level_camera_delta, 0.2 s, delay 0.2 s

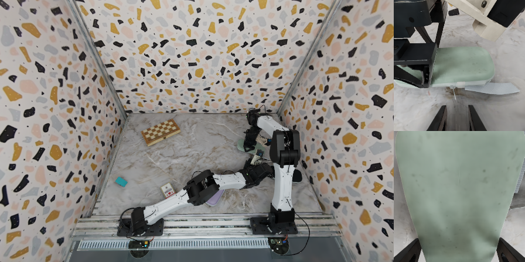R 330 834 590, -2 100 0, -32 0 -95, 86. L 347 837 491, 30 37 88, 95 1 -33, 25. Camera 870, 1 77 64, 100 -1 0

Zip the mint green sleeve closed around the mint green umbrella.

R502504497498500499460 L501505510500500500494
